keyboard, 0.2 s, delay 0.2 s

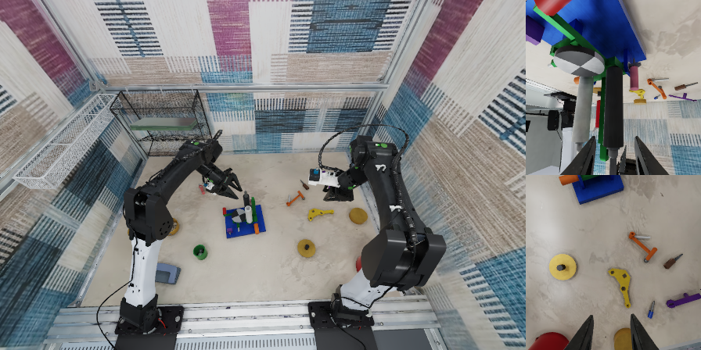R 213 578 374, -38 92 13, 17 -6 98, 32. L -103 640 423, 67 70 -24, 32 2 95, 35. Camera 794, -1 78 62, 100 1 0

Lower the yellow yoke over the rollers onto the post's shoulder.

R> d10 f20 w9 k1 q2 l5
